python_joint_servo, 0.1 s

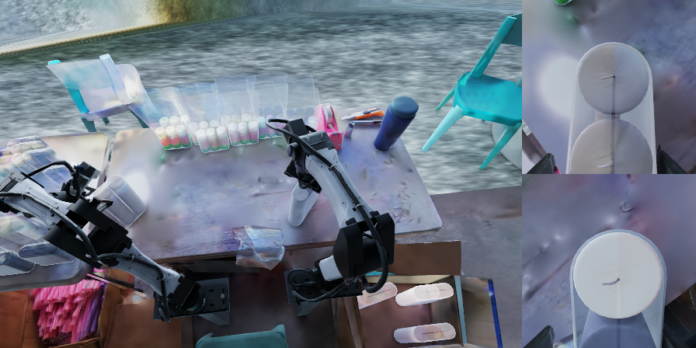R joints 12 82 76 -75 12 52, 273 -176 186, 20 -17 -97, -65 -76 -1, 71. L joints 56 117 109 -89 39 99, 292 448 182, 47 -42 -77, -65 -76 2, 71. Camera -148 -11 941, 52 -3 -85, -10 -99 -3
right.servo_j([0.209, 1.429, 1.321, -1.304, 0.210, 0.907])
right.gripper.move(0.071)
left.servo_j([0.984, 2.038, 1.894, -1.550, 0.686, 1.730])
left.gripper.move(0.071)

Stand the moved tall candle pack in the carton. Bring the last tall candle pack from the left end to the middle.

right.servo_j([0.202, 1.430, 1.290, -1.303, 0.206, 0.892])
right.gripper.move(0.029)
left.servo_j([0.965, 2.039, 1.867, -1.536, 0.679, 1.749])
left.gripper.move(0.029)
